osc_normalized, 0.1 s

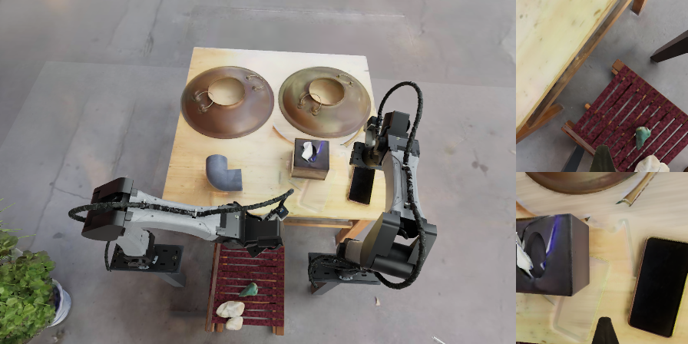R 296 -322 635, 43 17 -89, -6 -97 -22, 0. L 63 -39 574, 31 -24 -92, -77 -63 -9, 0. Camera -193 -42 1437, 47 2 -88, 5 -100 1

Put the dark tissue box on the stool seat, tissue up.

[0.022, 0.023, -0.029, 0.012, -0.042, 0.024, 1.00, 0.148, -0.041, 0.004, -0.058, -0.011, 0.079, 1.00]
